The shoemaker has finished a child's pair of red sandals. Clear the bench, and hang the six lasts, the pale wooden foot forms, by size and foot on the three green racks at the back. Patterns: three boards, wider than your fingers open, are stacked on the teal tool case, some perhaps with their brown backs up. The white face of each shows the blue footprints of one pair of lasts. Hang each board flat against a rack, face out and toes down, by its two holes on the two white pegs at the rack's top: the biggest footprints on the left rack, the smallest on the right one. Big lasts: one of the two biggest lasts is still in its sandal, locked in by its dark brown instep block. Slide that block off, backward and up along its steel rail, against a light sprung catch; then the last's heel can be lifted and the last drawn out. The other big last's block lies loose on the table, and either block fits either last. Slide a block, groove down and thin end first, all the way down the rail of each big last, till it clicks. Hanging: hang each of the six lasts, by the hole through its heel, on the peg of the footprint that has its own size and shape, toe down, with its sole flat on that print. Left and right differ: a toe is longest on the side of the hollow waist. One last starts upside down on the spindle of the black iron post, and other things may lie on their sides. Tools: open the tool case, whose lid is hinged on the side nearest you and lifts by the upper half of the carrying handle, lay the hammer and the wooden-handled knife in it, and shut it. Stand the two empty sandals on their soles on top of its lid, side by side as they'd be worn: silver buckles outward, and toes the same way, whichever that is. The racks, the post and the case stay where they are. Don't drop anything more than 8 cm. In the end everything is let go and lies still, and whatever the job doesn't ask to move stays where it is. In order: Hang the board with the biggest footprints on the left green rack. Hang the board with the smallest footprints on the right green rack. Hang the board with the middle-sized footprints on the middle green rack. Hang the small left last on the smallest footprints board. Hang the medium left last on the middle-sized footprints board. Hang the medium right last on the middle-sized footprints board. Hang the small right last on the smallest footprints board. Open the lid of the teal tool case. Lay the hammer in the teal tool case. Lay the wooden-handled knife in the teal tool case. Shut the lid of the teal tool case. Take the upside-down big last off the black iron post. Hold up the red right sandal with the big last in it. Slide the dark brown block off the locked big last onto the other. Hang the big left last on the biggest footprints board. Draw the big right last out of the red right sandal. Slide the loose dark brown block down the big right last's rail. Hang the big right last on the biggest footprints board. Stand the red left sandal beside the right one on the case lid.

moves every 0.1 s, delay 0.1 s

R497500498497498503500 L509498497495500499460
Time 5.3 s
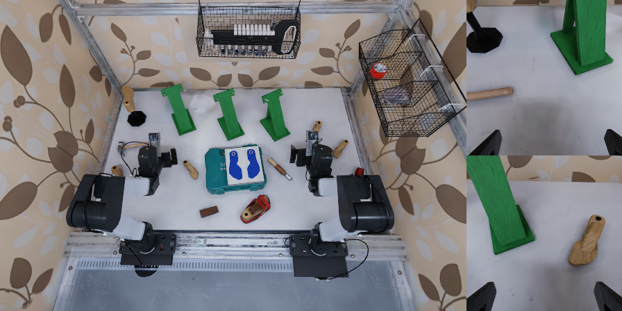C563 R564719374494545589600500507095 L418723374495553584600502505095

R493500497494496506500 L518495493491500498460
R489499495491493510460 L530489490485499497460
R485496495489491514460 L535481489483498495460
R485496496490491514460 L526487488483496496460
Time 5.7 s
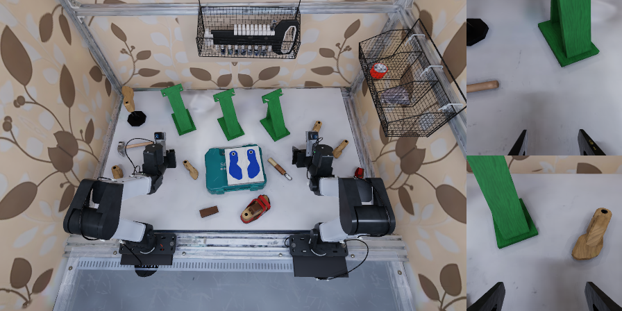C563 R563720373488551585599505511056 L428720372500561579600499500027

R482500493488490515469 L523496481479495497479
R480502490486489516478 L524501477475494498500
R481501491488490515493 L523498480478495498500
R481498492488490515500 L526496481478495499500
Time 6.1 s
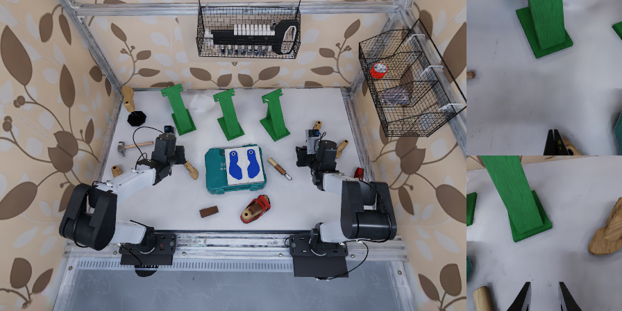C563 R560721371475558578597519517026 L440715369503574567600495501002

R480497491488489516500 L526501477476494500500
R482496492489490515500 L524503477477495500500
R481497491488490516500 L526500477478495500500
R480500489486489516500 L527499476477495500500
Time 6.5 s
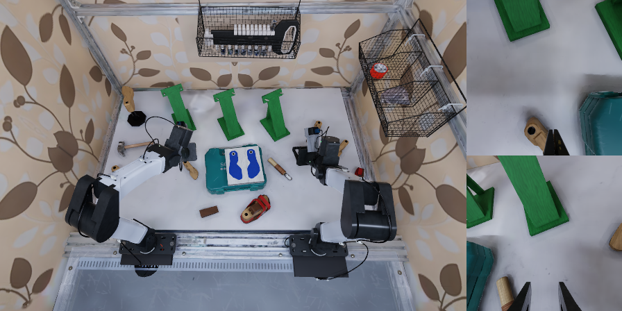C563 R556720370462560570592532523026 L450714365503586552600494503002

R481501489486490515500 L527499478478495501500
R481501489486489516500 L532499476478497501500
R481501487486489516500 L531500473477496501500
R481500488486489516500 L530500473477496502500
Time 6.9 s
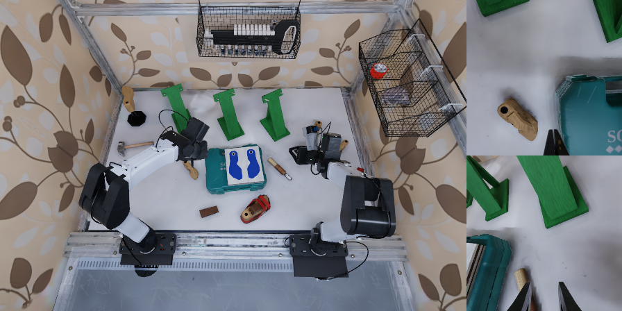C563 R552720368449562559585546525026 L462713361503594535600495505002

R481499487486489516500 L532500472477496502500
R480498487487489516500 L532501471477496503500
R481498487487489516500 L531502471478497503500
R480497486486488518500 L525505472479497504500
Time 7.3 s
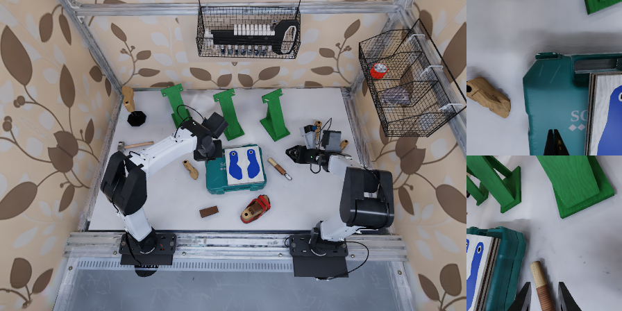C563 R548721366437562547576559525026 L475713357503598517600495507002

R478496485484486520500 L519507473479497504500
R476495483483485521500 L511513479484497504500
R474494481482484522500 L506519484489497503500
R474492479481484523500 L507519488493498503500
